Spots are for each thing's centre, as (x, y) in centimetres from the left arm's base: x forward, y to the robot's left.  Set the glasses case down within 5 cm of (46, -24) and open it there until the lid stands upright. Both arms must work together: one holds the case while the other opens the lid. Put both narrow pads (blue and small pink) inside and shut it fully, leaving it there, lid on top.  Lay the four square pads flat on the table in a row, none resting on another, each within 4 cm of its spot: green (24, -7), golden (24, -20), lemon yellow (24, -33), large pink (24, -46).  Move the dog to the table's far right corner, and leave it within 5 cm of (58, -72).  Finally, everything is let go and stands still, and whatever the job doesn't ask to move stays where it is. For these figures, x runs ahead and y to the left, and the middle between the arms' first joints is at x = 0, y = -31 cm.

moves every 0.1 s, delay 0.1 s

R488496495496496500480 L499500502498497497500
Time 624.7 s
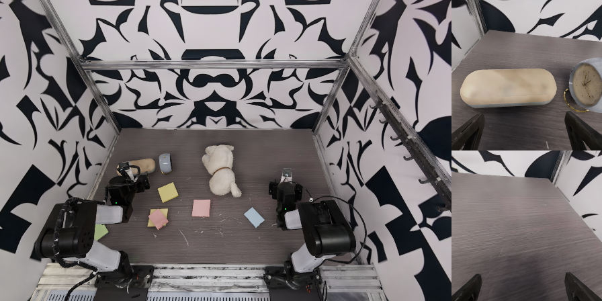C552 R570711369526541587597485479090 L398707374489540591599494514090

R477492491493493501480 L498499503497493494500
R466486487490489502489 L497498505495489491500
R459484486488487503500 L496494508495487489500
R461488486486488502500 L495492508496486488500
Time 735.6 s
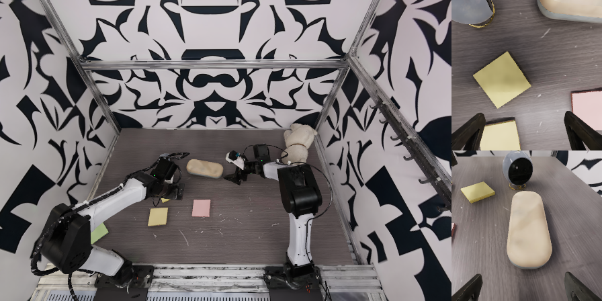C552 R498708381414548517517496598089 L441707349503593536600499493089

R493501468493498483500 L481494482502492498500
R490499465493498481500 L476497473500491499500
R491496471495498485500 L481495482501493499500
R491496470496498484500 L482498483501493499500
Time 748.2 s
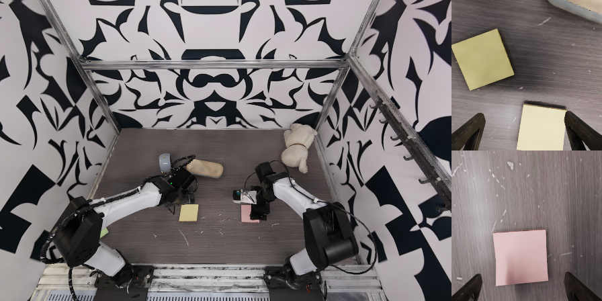C552 R528714337469595501508501600089 L450712347495593537598498518089

R518492502499519502500 L464491526506484503500
R520494502500521502500 L463494527507483504500
R522497500499522501500 L463497528507483504500
R520498500500520501500 L467499526506485504500
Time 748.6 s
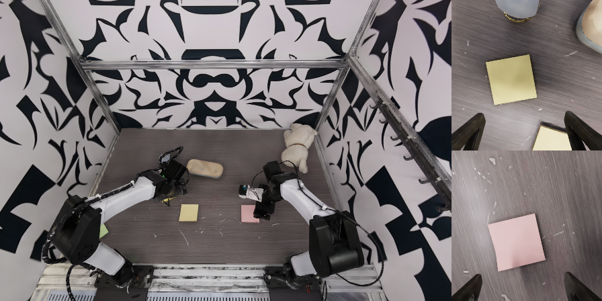C552 R534711338468595507529503596089 L438710355486591540593499537089

R523498502500523501500 L476511520505489503500
R526498502500525501500 L485522514505493502500
R530497504501528500500 L491520508503495502500
R531496505501529500500 L491515503502497502500
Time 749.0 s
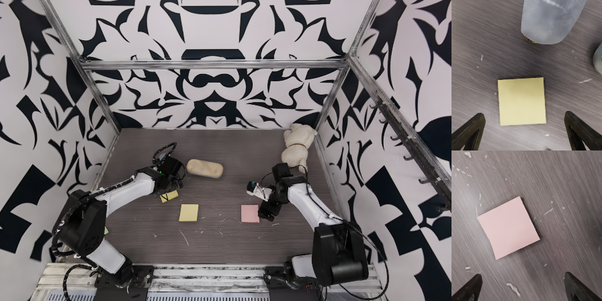C552 R542710338471595513550503587089 L434714360481589541590498544089

R531496505501530500500 L492506503502497502500
R532497505501530500500 L492503502502498502500
R533497504501530500500 L491504499501498502500
R533497504501530500500 L491505498500498503500
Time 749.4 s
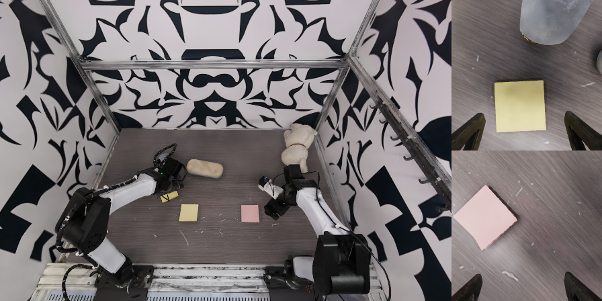C552 R552708338476595521573503569089 L434714361482589542589497545089

R532497504501530500500 L490505498500498503500
R530497504501529500500 L490505498500498503500
R523499503501522500500 L490505497500498503500
R520499503501519500500 L491505497500498502500
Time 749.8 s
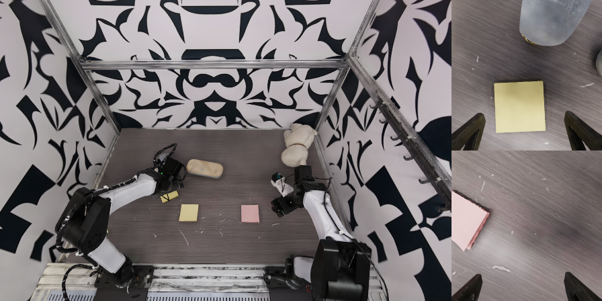C552 R560707339482595526587503549089 L434714362482589543589497545089

R519499503501517500500 L491505497500498502500
R519498503502517499500 L491505497500498502500
R517498504502515499500 L491505497500498503500
R513497504503511499500 L491505497500498503500
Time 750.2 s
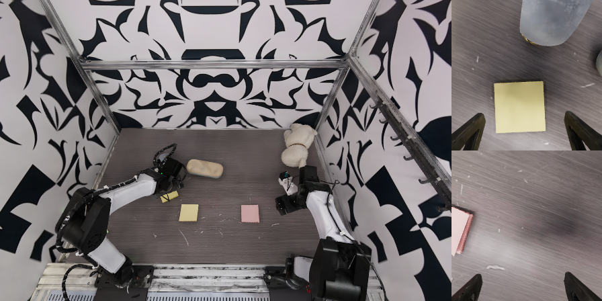C552 R565707339487595527594504533089 L434714362481588543589497545089

R512497504503510499500 L491505497500498503500
R513497505503511499500 L491505497499498502500
R514496505503511499500 L491505497
R514496505503511499500 L492504498
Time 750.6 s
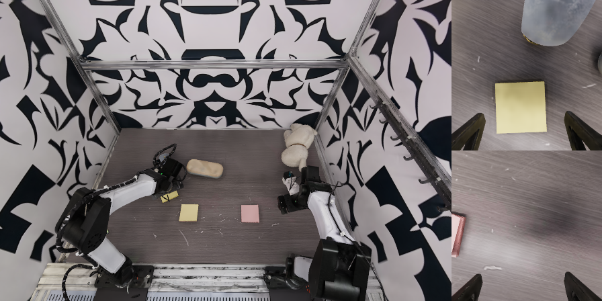C552 R567707339489596527597504525089 L434715361481588543589497546089

R511496506503508499500 L493504498
R508496506504506499500 L494504498
R507496506504504499500 L494504498
R506496506504503499500 L494503498
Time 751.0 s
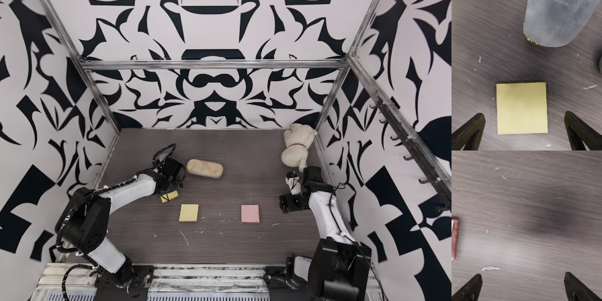C552 R569707338490596528598504521089 L433715362481588543589497546089

R506496506504503499500 L494503498
R505496506504503499500 L494504498
R505496506504503499500 L494504497
R505496506504502499500 L494504497
R505496506504502498500 L494503498
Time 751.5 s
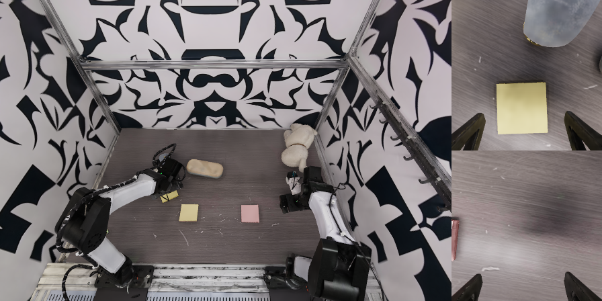C552 R569707338491596528598504520089 L433715362481588543589497546089

R505496506504502498500 L494504497
R505496506504502499500 L494504497
R505496506504502499500 L494504498
R505496506504502499500 L494503498
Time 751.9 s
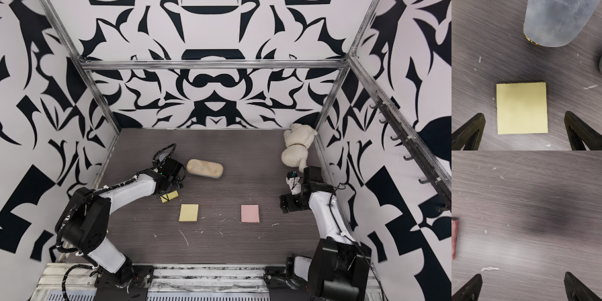C552 R569707338491596528598504519089 L433715362481588543589497546089

R505496506504502499500 L494503498
R505496506504502499500 L494504497
R505496506504502499500 L494504497
R505496506504502499500 L494504497
R504496506504502499500 L494503498
R503497505503501499500 L494503498
R502498504 L495503498
R501499503 L496503498
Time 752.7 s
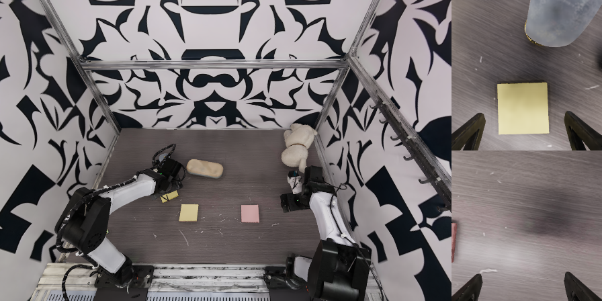C552 R570706339492595530598503519089 L433715361480588542589498546089

R501499502 L496502498
R501499503 L496502498
R501499503 L496502498
R501499503 L496512500
R501499502 L496521501
R501499503 L496528501
R501499502 L496527501
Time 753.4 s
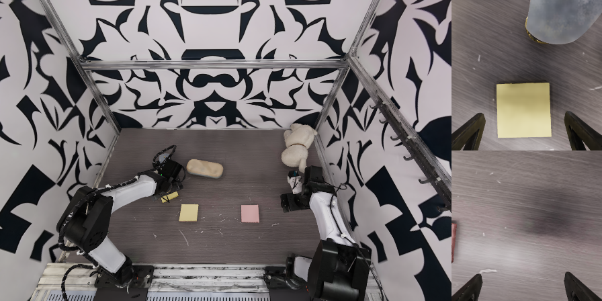C552 R570706339492595530598502518089 L432720361479589541589499546089

R501499502 L498520503
R501499502 L499514504
R501499502 L499512504
R501499502 L498509502
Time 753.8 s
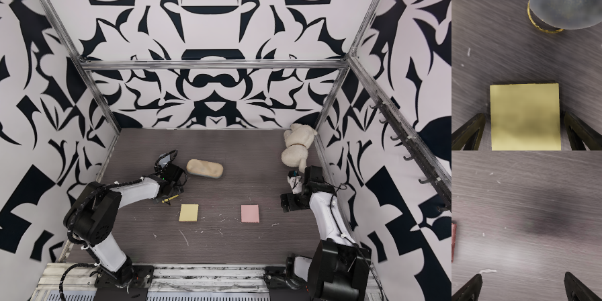C552 R570706339492595530598502518089 L432725361480589541589499546089

R501499502 L497508502
L497508501
L497507500
L497507499
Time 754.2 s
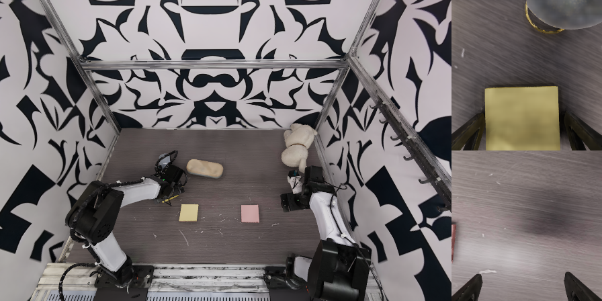C552 R570706340492595530598502518089 L433726362480588543588498547089

L497507498499500501460
L497507497499500501460
L498507497499500501460
L498507497499500501460
